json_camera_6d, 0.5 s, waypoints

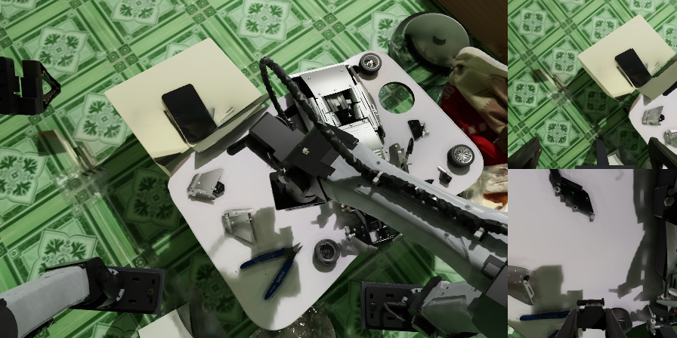R 81 51 671, 2 27 96, 98 -18 3, 25. L -321 -113 492, 6 -19 98, 100 5 -5, 93. Camera 746, -2 -27 -96
{"right": {"position": [0.081, 0.051, 0.671], "rotation": [-0.181, -0.946, 0.269, 0.983, -0.179, 0.032], "gripper": 0.025}, "left": {"position": [-0.321, -0.113, 0.492], "rotation": [0.039, -0.980, -0.196, 0.998, 0.049, -0.049], "gripper": 0.093}}

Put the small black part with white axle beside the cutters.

{"right": {"position": [0.069, 0.067, 0.729], "rotation": [-0.155, -0.948, 0.278, 0.988, -0.154, 0.027], "gripper": 0.021}, "left": {"position": [-0.321, -0.113, 0.492], "rotation": [0.038, -0.980, -0.196, 0.998, 0.049, -0.049], "gripper": 0.093}}
